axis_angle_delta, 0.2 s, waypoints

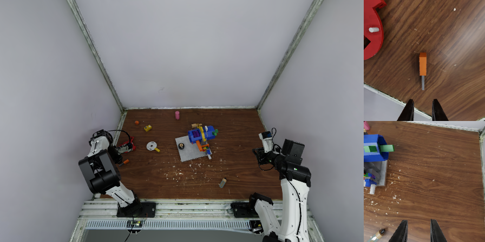R 229 -322 239, 73 13 -67, 17 -99 -1, 29. L 255 455 68, 1 -2 -100, -79 -62 0, 24. Camera -130 49 910, 64 2 -77, 0 -100 -2

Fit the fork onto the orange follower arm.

right position: 0.0 0.0 0.0; gripper: 2.9
left position: 0.0 0.0 -0.1; rotation: 0.55 -0.22 0.81 0.2; gripper: 2.4
